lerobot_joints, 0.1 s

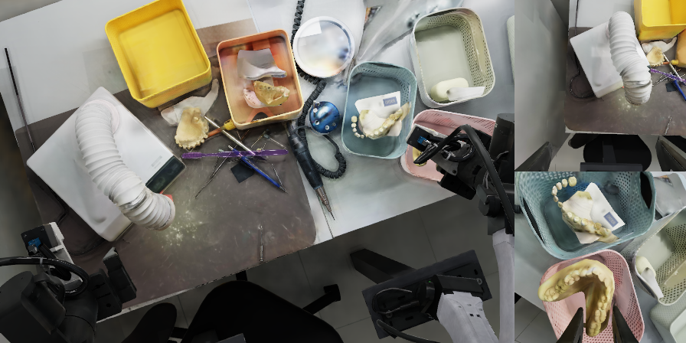R joints -26 67 54 -54 -13 -68, 254 -309 140, 45 4 -89, 64 -71 29, 24. L joints 13 76 99 -86 7 10, 268 274 306, 47 -1 -88, 3 -100 2, 92. Camera 270 16 1163, 5 -2 -100, -34 -94 0
{"right_j1.pos": -25.8, "right_j2.pos": 67.2, "right_j3.pos": 53.8, "right_j4.pos": -53.5, "right_j5.pos": -13.1, "right_j6.pos": -68.2, "right_grip.pos": 26, "left_j1.pos": 13.4, "left_j2.pos": 76.1, "left_j3.pos": 99.0, "left_j4.pos": -85.6, "left_j5.pos": 7.2, "left_j6.pos": 10.1, "left_grip.pos": 100}

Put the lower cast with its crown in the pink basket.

{"right_j1.pos": -30.1, "right_j2.pos": 69.5, "right_j3.pos": 55.6, "right_j4.pos": -52.3, "right_j5.pos": -18.5, "right_j6.pos": -77.4, "right_grip.pos": 20, "left_j1.pos": 13.4, "left_j2.pos": 76.1, "left_j3.pos": 99.0, "left_j4.pos": -85.6, "left_j5.pos": 7.2, "left_j6.pos": 10.1, "left_grip.pos": 100}
